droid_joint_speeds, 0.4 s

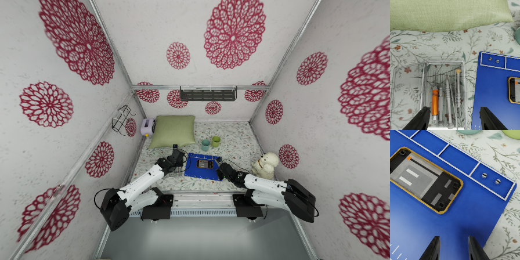R joints 51 64 18 -6 14 18, 201 -125 49, 59 31 -75, 47 -88 1, 32. L joints -39 62 43 -41 -21 -34, 241 187 141, 61 -2 -79, 0 -100 2, 59. Camera -127 64 887, 66 -1 -75, -1 -100 1

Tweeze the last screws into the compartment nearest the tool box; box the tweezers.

[0.00, 0.00, 0.00, 0.00, 0.00, 0.00, 0.66, 0.07, 0.05, 0.31, -0.50, 0.21, 0.00, 0.20]
